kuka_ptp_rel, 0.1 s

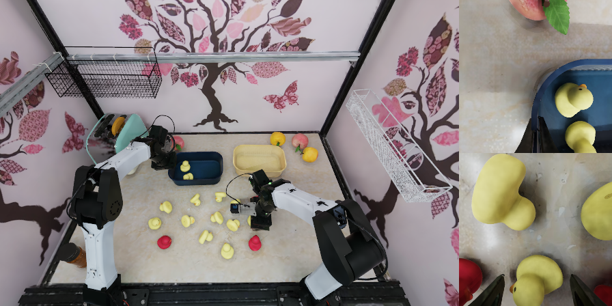R joints 24 95 54 -43 -10 -61, 253 -156 24, 2 20 -98, 100 -6 1, 72. L joints -11 127 102 -44 3 -12, 501 205 51, 34 -10 -93, 2 -99 12, 6. Camera -64 -53 796, 65 -1 -76, -2 -100 0

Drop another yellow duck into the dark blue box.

R: PTP_REL {A1 0.01, A2 -0.02, A3 -0.06, A4 0.05, A5 0.00, A6 0.03}
L: GRIP(0.1)
